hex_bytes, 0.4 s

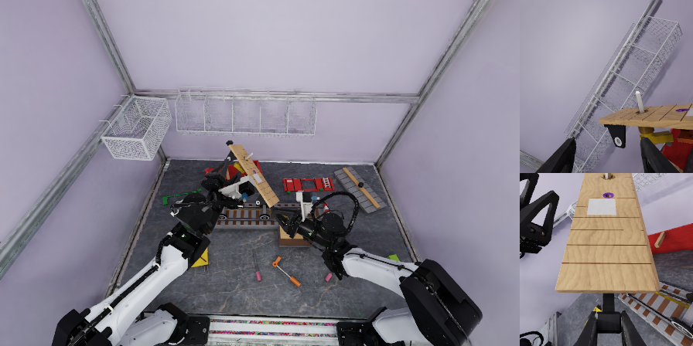R 60 637 364, -85 2 52, 42 60 68, 20. L -79 489 426, 33 -13 93, 53 85 -7, 55. Camera 859, 1 77 64, 100 -1 0

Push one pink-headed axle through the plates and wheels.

70F9DD8017E440C44AFFF642B8661581F6411F7339
